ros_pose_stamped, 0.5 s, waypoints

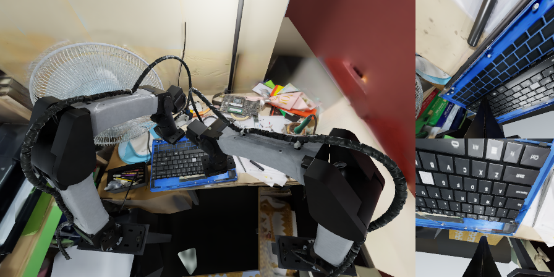R 225 -16 46, -1 -2 -100, 30 -95 1, 0. L 337 166 44, -1 0 -100, -57 -82 0, 0. Camera 17 -15 623, 51 7 -86, 7 -100 -4
right_pose: {position: {x: 0.2250, y: -0.0155, z: 0.0460}, orientation: {x: 0.988, y: 0.153, z: -0.008, w: 0.008}}
right_gripper: {position: 0.0000}
left_pose: {position: {x: 0.3372, y: 0.1661, z: 0.0438}, orientation: {x: -0.954, y: 0.299, z: 0.006, w: 0.000}}
left_gripper: {position: 0.0000}

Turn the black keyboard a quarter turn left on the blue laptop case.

right_pose: {position: {x: 0.2210, y: -0.0158, z: 0.0200}, orientation: {x: 0.988, y: 0.153, z: -0.006, w: 0.005}}
left_pose: {position: {x: 0.3355, y: 0.1619, z: 0.0138}, orientation: {x: -0.955, y: 0.298, z: 0.005, w: 0.002}}
